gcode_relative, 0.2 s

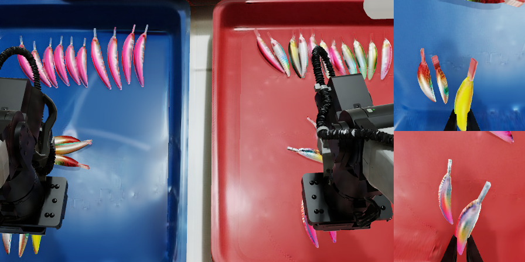R 290 -185 57, -3 -1 -100, 5 -100 0, 11. L 288 213 54, -4 1 -100, -6 -100 -1, 12. Camera 10 3 859, 46 -1 -89, -1 -100 0

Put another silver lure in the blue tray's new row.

T1 G91 G1 X-3.6 Y-0.9 Z-9.5 A-0.2 B1.4 C0.3 S5.2
T2 G91 G1 X-4.8 Y4.5 Z-10.6 A0.5 B1.2 C1.2 S6.1
